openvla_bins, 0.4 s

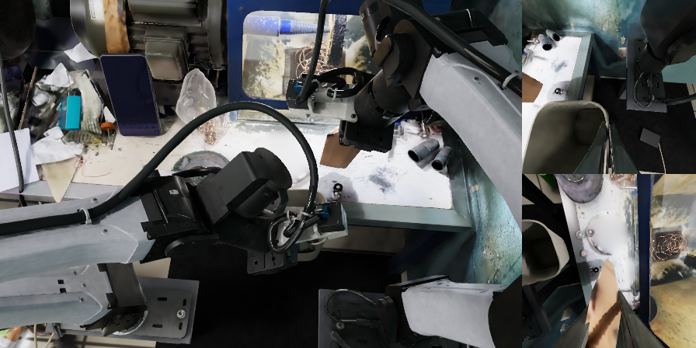R 129 -62 612, -19 23 95, 18 -95 27, 22. L 66 105 595, 70 32 64, 0 89 -45, 4. Camera 680, 0 -46 -89

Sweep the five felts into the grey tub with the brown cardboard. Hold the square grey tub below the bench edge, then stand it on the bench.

128 133 138 118 129 126 0 145 146 155 123 133 133 0
